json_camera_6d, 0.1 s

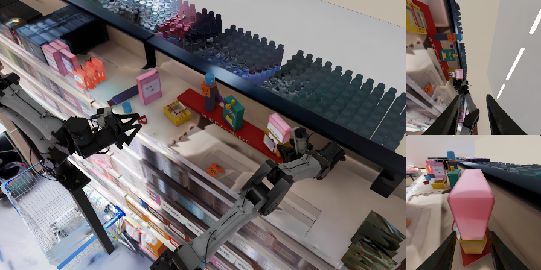R 309 34 1206, -46 -48 74, 88 -36 31, 57. L -210 -43 1023, 79 -47 40, 0 -65 -76, 45. Camera 1023, 0 -66 -75
{"right": {"position": [0.309, 0.034, 1.206], "rotation": [-0.117, -0.799, -0.590, 0.878, -0.361, 0.314], "gripper": 0.057}, "left": {"position": [-0.210, -0.043, 1.023], "rotation": [-0.615, -0.595, 0.517, -0.002, -0.655, -0.756], "gripper": 0.045}}

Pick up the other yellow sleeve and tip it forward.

{"right": {"position": [0.311, 0.035, 1.205], "rotation": [-0.126, -0.801, -0.586, 0.880, -0.362, 0.306], "gripper": 0.057}, "left": {"position": [-0.210, -0.043, 1.023], "rotation": [-0.615, -0.595, 0.517, -0.001, -0.655, -0.756], "gripper": 0.045}}
